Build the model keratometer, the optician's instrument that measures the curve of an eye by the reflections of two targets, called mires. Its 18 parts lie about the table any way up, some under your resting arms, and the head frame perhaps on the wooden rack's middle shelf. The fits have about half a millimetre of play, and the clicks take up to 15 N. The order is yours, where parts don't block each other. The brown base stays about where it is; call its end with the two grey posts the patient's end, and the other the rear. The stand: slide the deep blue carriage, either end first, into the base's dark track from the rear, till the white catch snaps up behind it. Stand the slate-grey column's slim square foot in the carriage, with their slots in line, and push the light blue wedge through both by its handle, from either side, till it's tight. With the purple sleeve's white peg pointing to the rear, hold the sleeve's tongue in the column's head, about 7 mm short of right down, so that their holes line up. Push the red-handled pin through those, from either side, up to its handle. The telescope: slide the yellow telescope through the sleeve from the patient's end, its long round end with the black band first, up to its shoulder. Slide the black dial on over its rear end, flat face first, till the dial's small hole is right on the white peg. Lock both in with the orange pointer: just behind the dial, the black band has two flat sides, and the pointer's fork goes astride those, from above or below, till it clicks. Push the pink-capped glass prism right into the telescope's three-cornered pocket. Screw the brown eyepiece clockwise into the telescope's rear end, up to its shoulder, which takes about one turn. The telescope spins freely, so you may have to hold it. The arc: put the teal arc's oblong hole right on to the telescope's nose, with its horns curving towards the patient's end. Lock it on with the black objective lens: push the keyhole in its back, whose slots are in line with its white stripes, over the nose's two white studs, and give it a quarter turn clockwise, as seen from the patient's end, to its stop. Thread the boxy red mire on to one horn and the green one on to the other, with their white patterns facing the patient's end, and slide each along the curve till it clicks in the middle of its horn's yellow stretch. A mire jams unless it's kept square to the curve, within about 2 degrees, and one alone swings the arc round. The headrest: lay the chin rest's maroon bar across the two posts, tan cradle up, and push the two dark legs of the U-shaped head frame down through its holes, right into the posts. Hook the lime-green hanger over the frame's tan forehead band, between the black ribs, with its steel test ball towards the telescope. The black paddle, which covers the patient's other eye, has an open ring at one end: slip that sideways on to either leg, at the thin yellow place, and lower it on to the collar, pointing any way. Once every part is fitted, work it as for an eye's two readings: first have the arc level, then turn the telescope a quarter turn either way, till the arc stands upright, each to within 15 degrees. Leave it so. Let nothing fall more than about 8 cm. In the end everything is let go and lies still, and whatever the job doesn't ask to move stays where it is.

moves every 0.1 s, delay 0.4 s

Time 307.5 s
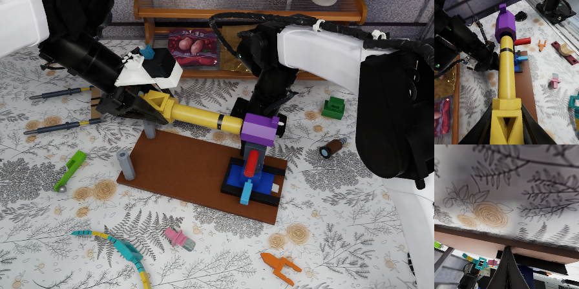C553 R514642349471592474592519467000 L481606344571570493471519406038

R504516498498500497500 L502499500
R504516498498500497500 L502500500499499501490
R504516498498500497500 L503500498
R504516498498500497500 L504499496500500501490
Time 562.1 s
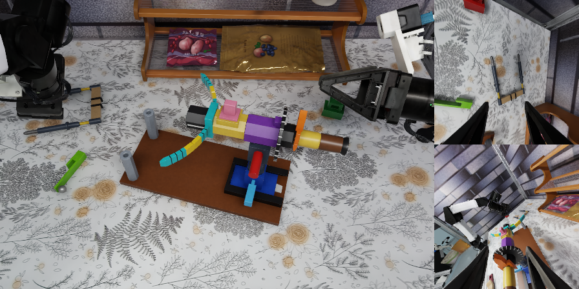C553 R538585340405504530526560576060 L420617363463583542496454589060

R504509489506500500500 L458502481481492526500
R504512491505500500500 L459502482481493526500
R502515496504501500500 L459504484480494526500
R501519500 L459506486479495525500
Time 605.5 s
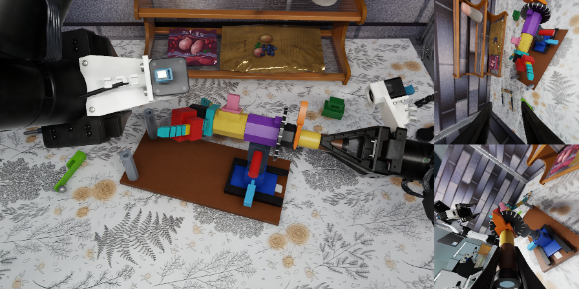C553 R540602327404502527516586549024 L471572323529568567512567427049

R500500500531499491490 L499509502509512486500
R500500500531499491490 L502506501510511486500
R501500500530500491490 L507501500512512486500
R501500500530500491490 L501507499511510486500
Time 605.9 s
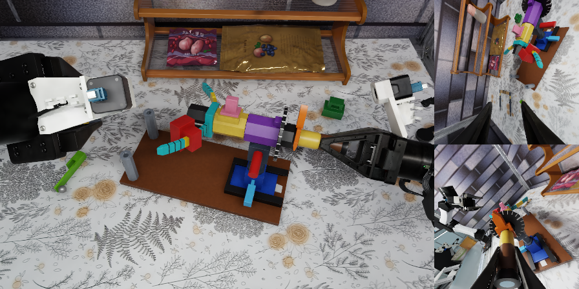C553 R540602327404502527522566572024 L460579323539561568517568429049

R500500500522500494490 L504501499509509489500
R500500499519499495490 L508496498509509490500
R500500499517499495490 L508495498509509491500
R500500499517500495490 L504500496508507492500
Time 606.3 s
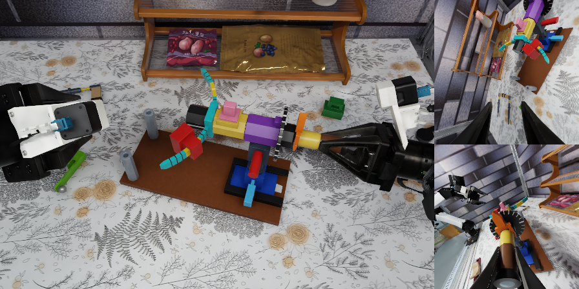C553 R540602327404502527526542587024 L456585324547553571522570433049

R500500499515500495490 L503501496507507493500
R500500499513500496490 L505500496506507494500
R500500499512500497490 L504499497506507495500
R500500499511500497490 L504500496505507495500
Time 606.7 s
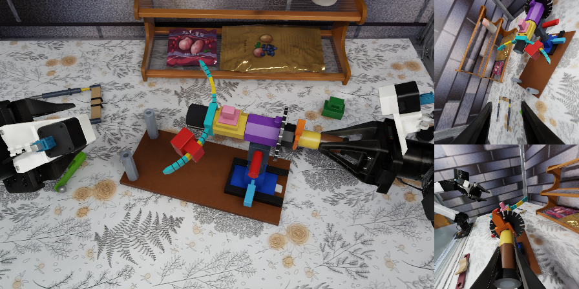C553 R540602327404502527527520594024 L454589323553542573528573438049

R500500499510500497490 L504500496505506495500
R500500499520499494490 L506499497504506496500
R500500499531499491490 L508497497502506497500
R500500499539499488490 L508495498502505498500
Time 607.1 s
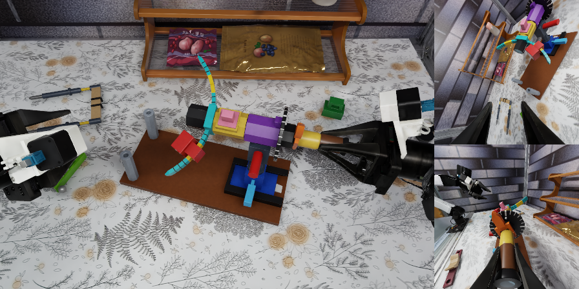C553 R540602327404502527527508596024 L452591323556536574530575441049

R500500499544499487490 L507496498501505498500
R500500499545499487490 L506497498501504498500
R500500499546499486490 L505498499500504498500
R500500499547499486490 L503499499
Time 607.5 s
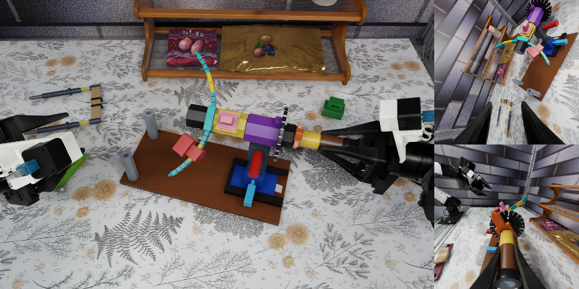C553 R540602327404502527527491596024 L452591322558533575531576443049

R500500499548499486490
R500500499547499486490
R500500499547499486490
R500500499544499487490
